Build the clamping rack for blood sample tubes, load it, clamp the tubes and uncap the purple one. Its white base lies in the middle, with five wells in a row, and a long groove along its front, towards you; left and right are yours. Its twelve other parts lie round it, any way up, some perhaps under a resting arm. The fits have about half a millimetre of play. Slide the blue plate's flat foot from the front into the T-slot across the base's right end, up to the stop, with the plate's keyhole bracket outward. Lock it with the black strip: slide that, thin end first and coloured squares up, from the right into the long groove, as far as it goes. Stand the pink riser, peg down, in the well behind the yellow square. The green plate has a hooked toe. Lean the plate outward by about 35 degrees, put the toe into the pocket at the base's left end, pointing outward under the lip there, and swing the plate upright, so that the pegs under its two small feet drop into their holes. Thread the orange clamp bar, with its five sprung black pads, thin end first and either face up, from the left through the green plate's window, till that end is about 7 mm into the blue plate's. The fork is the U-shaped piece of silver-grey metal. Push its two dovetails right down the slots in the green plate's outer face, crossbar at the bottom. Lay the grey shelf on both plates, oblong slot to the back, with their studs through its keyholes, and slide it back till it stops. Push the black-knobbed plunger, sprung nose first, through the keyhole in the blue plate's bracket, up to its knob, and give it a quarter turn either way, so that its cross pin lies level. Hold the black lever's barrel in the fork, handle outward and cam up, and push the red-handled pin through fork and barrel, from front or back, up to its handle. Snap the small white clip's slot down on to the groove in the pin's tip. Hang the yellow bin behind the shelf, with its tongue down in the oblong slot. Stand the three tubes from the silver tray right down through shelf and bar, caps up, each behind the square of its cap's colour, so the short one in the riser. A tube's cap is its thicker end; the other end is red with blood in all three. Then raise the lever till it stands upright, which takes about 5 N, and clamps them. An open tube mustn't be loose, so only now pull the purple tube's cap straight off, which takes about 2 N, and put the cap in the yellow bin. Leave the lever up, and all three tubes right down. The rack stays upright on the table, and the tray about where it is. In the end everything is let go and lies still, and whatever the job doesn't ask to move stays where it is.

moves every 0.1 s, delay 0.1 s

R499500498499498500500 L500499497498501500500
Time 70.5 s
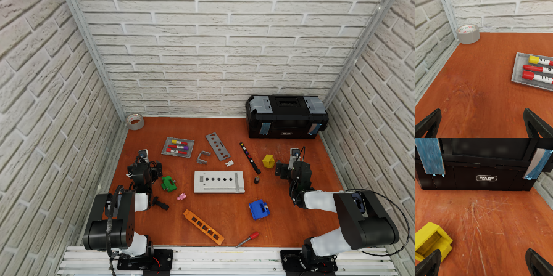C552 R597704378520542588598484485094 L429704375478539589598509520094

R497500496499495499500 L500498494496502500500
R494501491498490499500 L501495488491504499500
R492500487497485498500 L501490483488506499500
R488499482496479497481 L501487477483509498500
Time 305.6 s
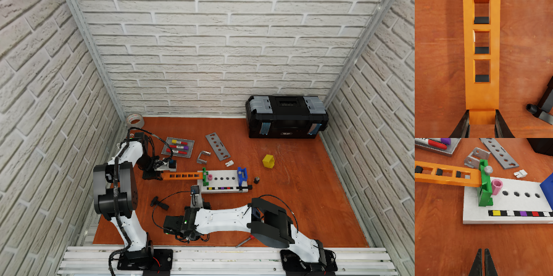C552 R496711334517557581597477496003 L448712361533594501503500400026

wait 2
L502500500
L503500500
L503500500
L502500499
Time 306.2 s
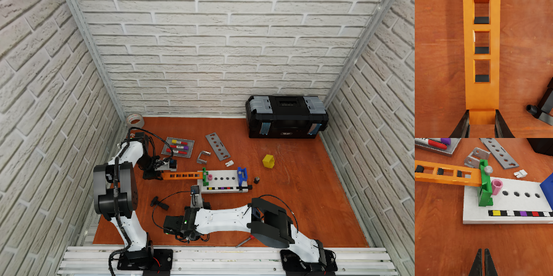C552 R496711334517557581597477496003 L448712361533594501503500400026

hold
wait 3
L502500500500500499509
L504500500
L507500500
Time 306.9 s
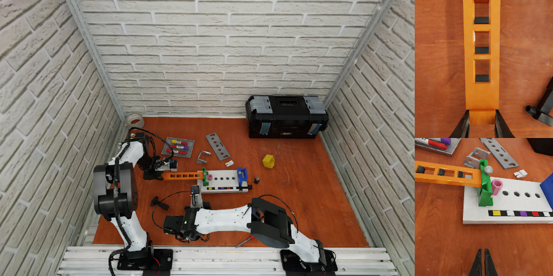C552 R496711334516557581597477496003 L449712361533594501503500400026

L510500500
L509500500
L509500500
L509500500
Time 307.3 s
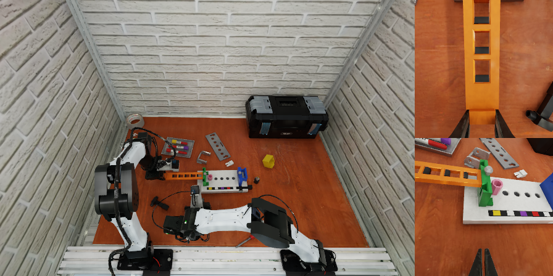C552 R496711334516557581597477496003 L451712361533594501503500400026

L509500500
L509500500
L509500500
L508500500
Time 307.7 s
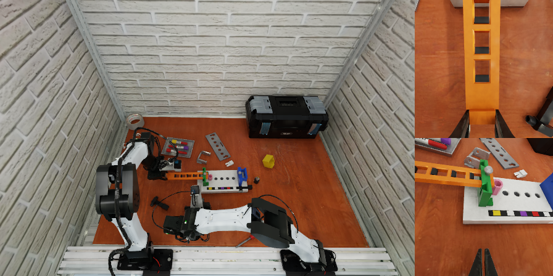C552 R496711334516557581597477496003 L453712361533594501503500400026

L509499501
L509499500
L509499500
L509499501
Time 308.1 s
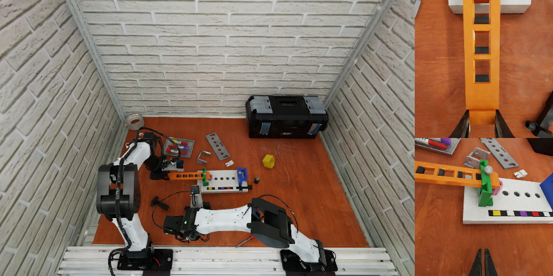C552 R496711334516557581597477496003 L456712361533594501503500400026

L509500501
L508500501
L507500501
L506500500
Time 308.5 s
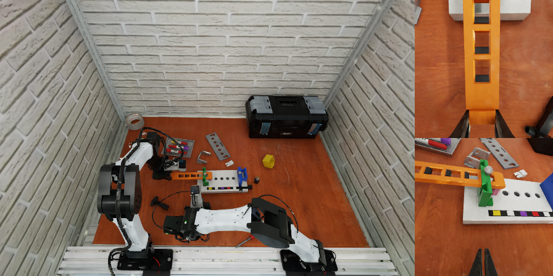C552 R496711334516557581597477496003 L458712361533594501503500400026

L505500500
L503500500
hold
hold
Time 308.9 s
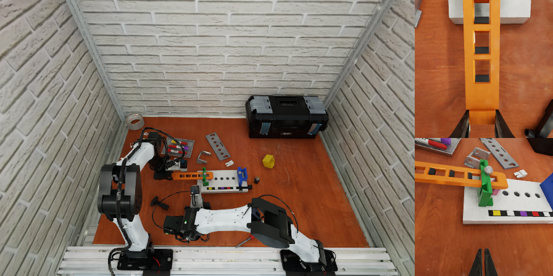C552 R496711334516557581597477496003 L459712361533594501503500400026

hold
L504500501
L506500501
L508500501
L509500501
L510500501
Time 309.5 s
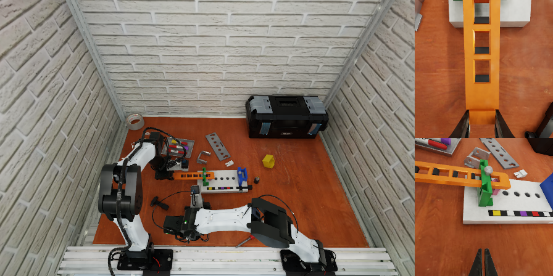C552 R496711334516557581597477496003 L461712361533594501503500400026

L508500501500500499500
L508500501
L508500501
L510500501
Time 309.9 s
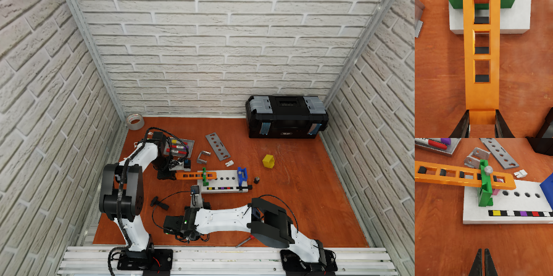C552 R496711334516557581597477496003 L464712361534594501503500400026

L509500501
L509500501
L509501501
L510500501
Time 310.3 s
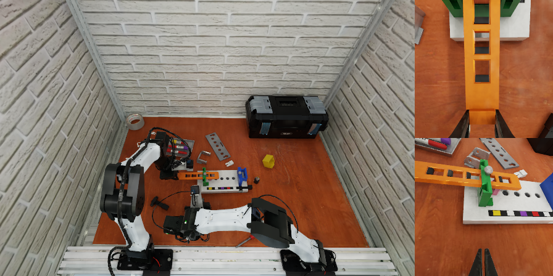C552 R496711334516557581597477496003 L466712361534594502503500400026

L508500501
L508500501
L508501501
L510501501
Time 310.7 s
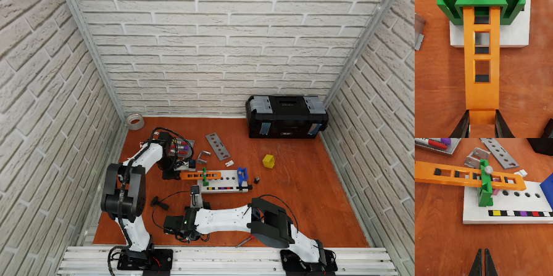C552 R496711334516557581597477496003 L469712361534594502503501400026

L509501501
L509501501
L509501501
L510501501
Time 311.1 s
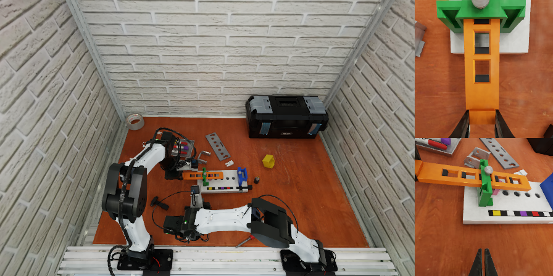C552 R496711334516557581597477496003 L471712361534594502503501400026

L509501501
L508501501
L508501502
L506501502
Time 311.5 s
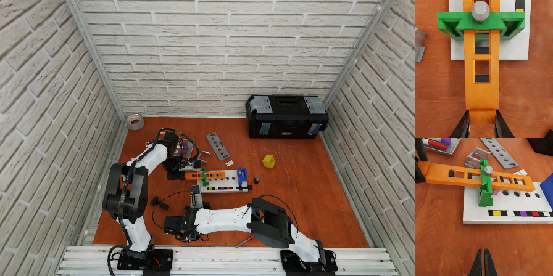C552 R496711334516557581597477496003 L474712361534594502504501400026

L504501502
L503501502
L503501502
L502501502
L502501502
L502501502
L502501502
L502501502
L502501502
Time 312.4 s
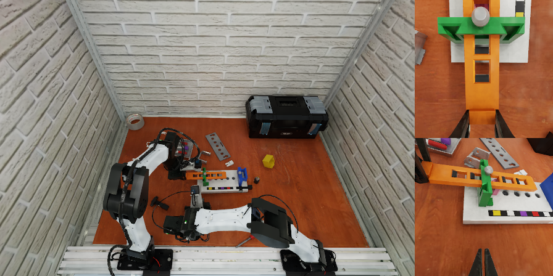C552 R496711334516557581597477496003 L474712361534594502504501400026

L502501502
hold
hold
hold
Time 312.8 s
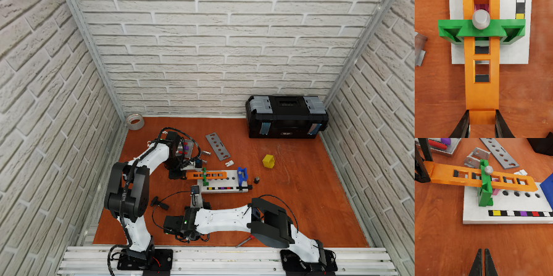C552 R496711334516557581597477496003 L475712361533594502503501400026

hold
L502500500
L505500500499501499500
L508500501
L510500500
L510500500
L508499499
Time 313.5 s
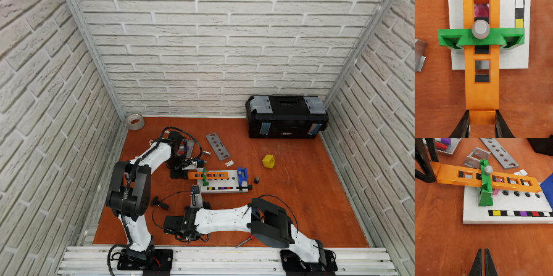C552 R496711334516557581597477496003 L477712362534594501502500400026

L508500500
L508500500
L510500500
L509500500
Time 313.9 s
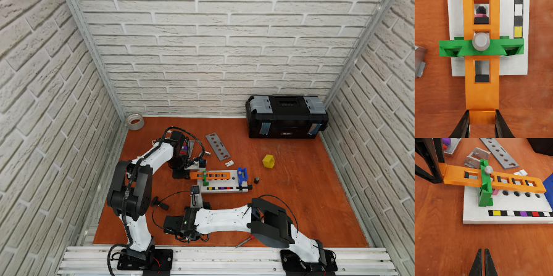C552 R496711334516557581597477496003 L480712362534594500501500400026

L509500500
L508500500
L509500500
L508500500
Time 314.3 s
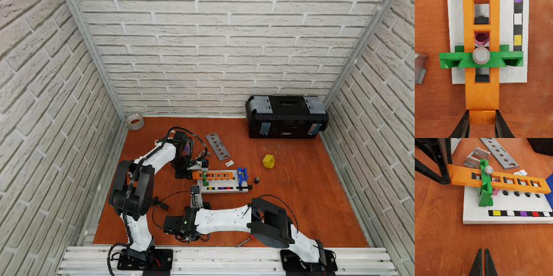C552 R496711334516557581597477496003 L482712362534594500501500400026

L508500500
L508500500
L509500500
L508500500
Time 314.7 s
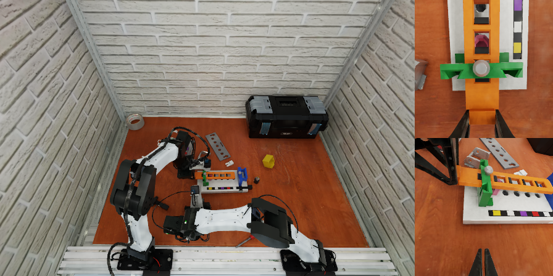C552 R496711334516557581597477496003 L485712362535594500501500400026

L508500500
L507500500
L505500500
L502500500
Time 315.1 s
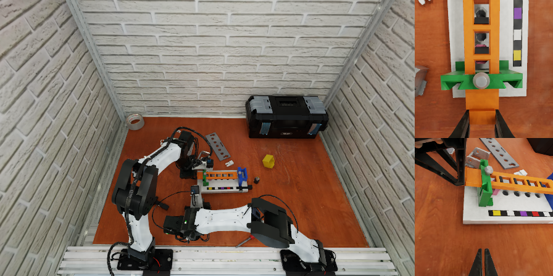C552 R496711334516557581597477496003 L487712362535594500501500400026

hold
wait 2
L502500500
L503500501500497500500
L502500501
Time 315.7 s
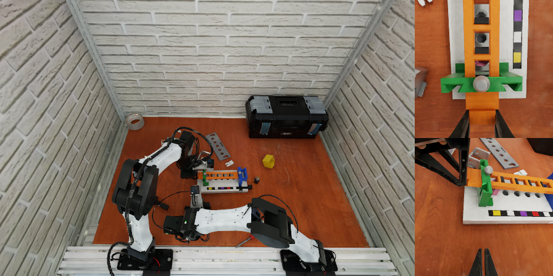C552 R496711334516557581597477496003 L488712362535594500502499400026

hold
hold
hold
hold
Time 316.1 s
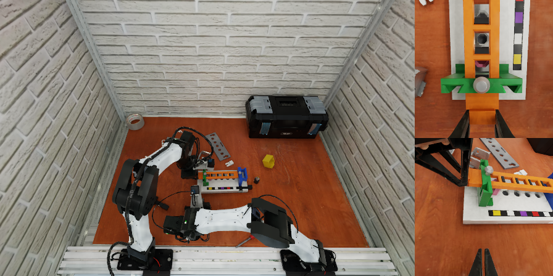C552 R496711334516557581597477496003 L488712362535594500504499400026

L502501500
L504500500
L505501501501501501500
L505501501
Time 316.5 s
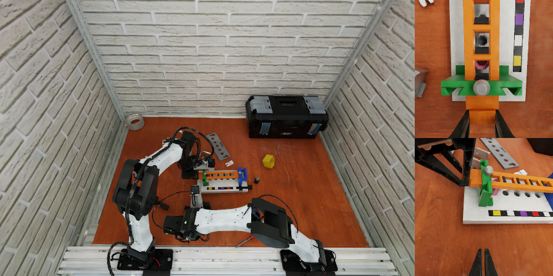C552 R496711334516557581597477496003 L489712362535594501504499400026

L505501501
L505501501
L504501501
L504501501
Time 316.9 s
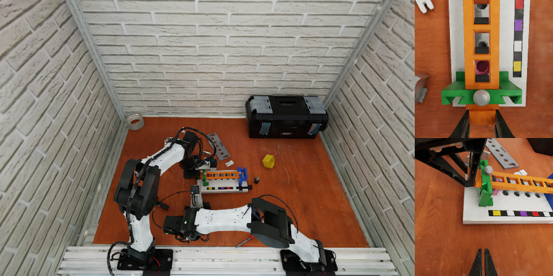C552 R496711334516557581597477496003 L491712362535594501503500400026

L502501501
L501501501
hold
hold
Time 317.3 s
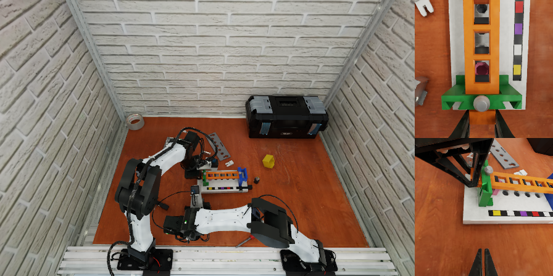C552 R496711334516557581597477496003 L492712362535594501503500400026

hold
L500500500
L500499500
L500499500500500500532
L499499500500500500532
L498499500500500500518
hold
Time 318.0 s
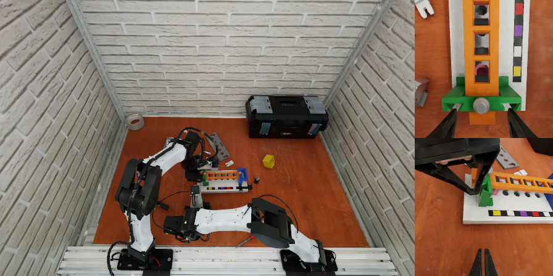C552 R496711334516557581597477496003 L493712362534594501503500400057

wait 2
L497497500
L497494499
L494488500
L493481500
L491474500
L490469499
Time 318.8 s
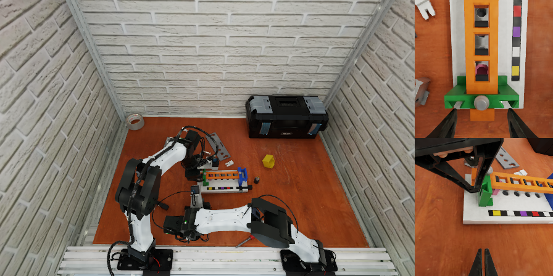C552 R496711334516557581597477496003 L492710362534594500503499400057

L490466499
L491465498502499499500
L493469501501496500500
L494474504500492500500
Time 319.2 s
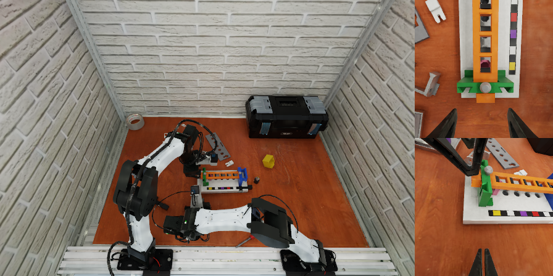C552 R496711334516557581597477496003 L491703363534594501504499400057

L495480511499486501471
L494486516498480502471
L493493521498476504484
L492501524496472505500
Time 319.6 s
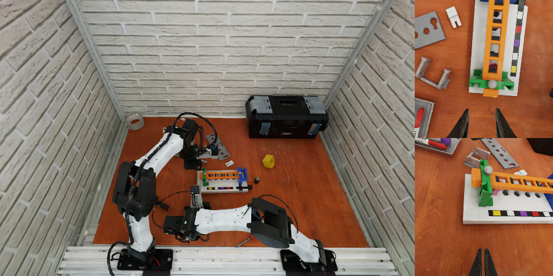C552 R496711334516557581597477496003 L492696366534594505515500401029

L491508525495471506500
L491510526495470506500
L492510527496470505500
L492510528497470505500
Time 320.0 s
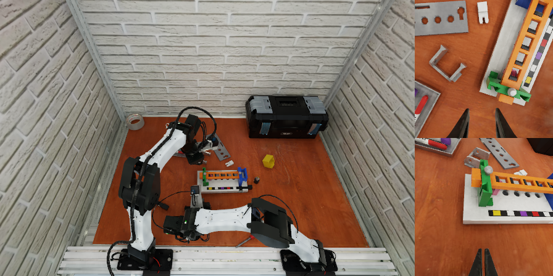C552 R496711334516557581597477496003 L491697374529595509539497408029

L492512528497470505500
L493512528497470505500
L492514528497469506500
L492515528497469506500
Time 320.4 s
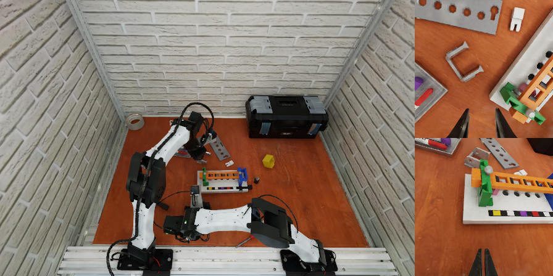C552 R496711334516557581597477496003 L491701382523596513562495422029

L491517526497471506500
L491517522498474505500
L491516518498477505500
L491513515499481505500
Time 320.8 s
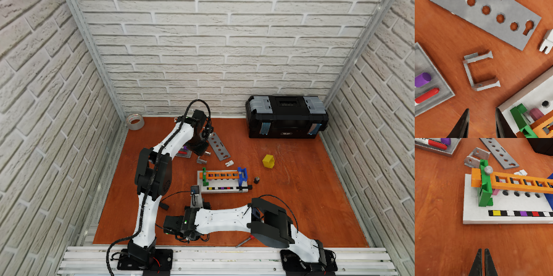C552 R496711334516557581597477496003 L491705389516598515580496441029

L492510514500484504500
L492509511500487504500
L493509509499489504500
L493508508499491504500
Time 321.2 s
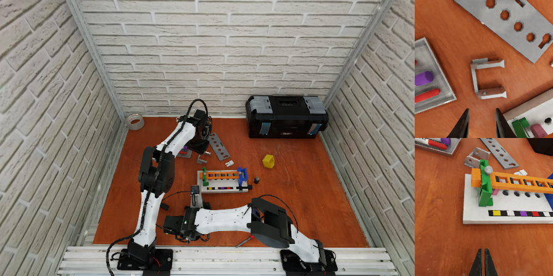C552 R496711334516557581597477496003 L491708392513598515588496452029

L493509508499491504500
L492510507499492504500
L493508506500493504500
L493507504500495504500
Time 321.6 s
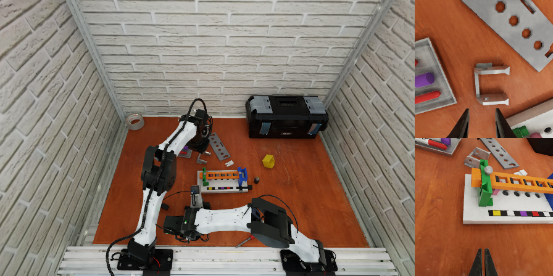C552 R496711334516557581597477496003 L491710394511598515591496458029

L493504503501497504500
L493503503501498504500
L493503503501498503500
L494503503501498503500
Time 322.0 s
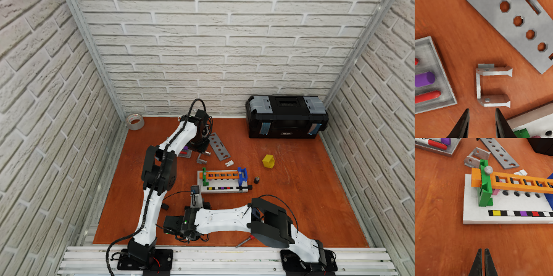C552 R496711334516557581597477496003 L490710395510598515592496461029

L494504503501498503500
L494503503501498503500
L494503503501498503500
L494503503501499503500
L494503503501499503500
L494503503501499503500
L494504503501499503500
L494503503501499503500
L495503502500499503500
L495503502
L495503502
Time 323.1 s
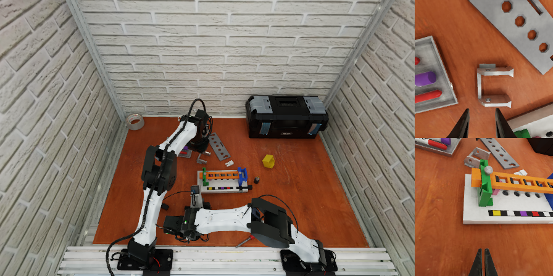C552 R496711334516557581597477496003 L490710395510598515592497461029

L495504502
L495504502
L496503502
L496502501
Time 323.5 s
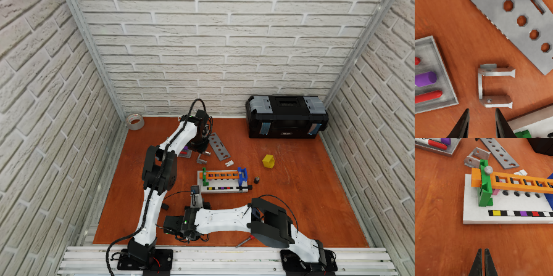C552 R496711334516557581597477496003 L490711395509598515592498461029

L497501501
L497501501
L497501501
L497501501
L497501501
L497505502
L497510502
L498519503
L499525504
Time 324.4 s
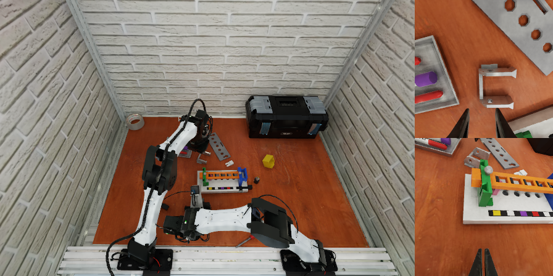C552 R496711334516557581597477496003 L490711395508598515592498461029

L499526503
L499525503
L499521503
L499518503
